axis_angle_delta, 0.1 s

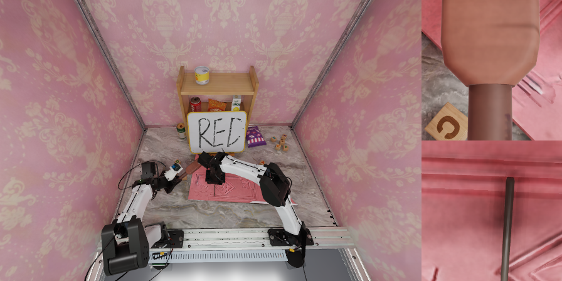R 263 52 58, 2 8 -100, -7 -99 -8, 33. L 264 244 106, 45 -58 -68, -78 -63 2, 24. Camera -92 69 894, 62 0 -79, -1 -100 -1

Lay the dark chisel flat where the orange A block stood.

right position: -0.1 -0.2 -2.9; rotation: -0.95 0.25 -0.19 4.9; gripper: 3.4
left position: 0.3 0.7 -0.2; rotation: 0.67 -0.34 0.67 2.9; gripper: 0.0
